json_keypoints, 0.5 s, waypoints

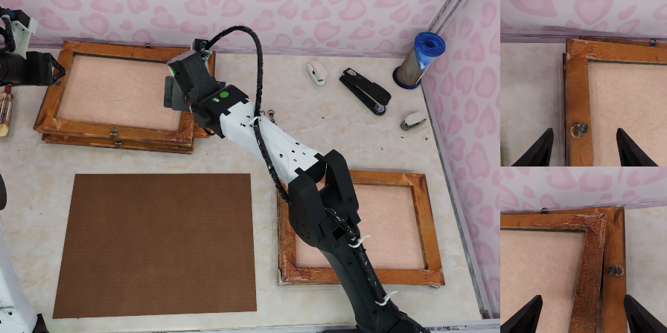R 552 55 102, 70 19 -68, 6 -98 -21, 85. L 587 371 110, 54 -30 -79, -15 -95 26, 65. Camera -8 11 863, 43 -10 -90, -4 -100 9
{"right": {"points": [467.1, 32.0, 184.5, 548.4, 105.6, 113.1, 554.8, 3.6, 91.6]}, "left": {"points": [522.1, 407.3, 204.1, 580.7, 330.8, 121.0, 593.2, 411.6, 98.7]}}

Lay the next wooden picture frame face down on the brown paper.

{"right": {"points": [467.1, 34.9, 189.0, 549.4, 109.8, 120.4, 557.2, 8.4, 97.9]}, "left": {"points": [524.7, 408.6, 203.4, 582.9, 330.6, 121.5, 596.5, 410.7, 98.5]}}
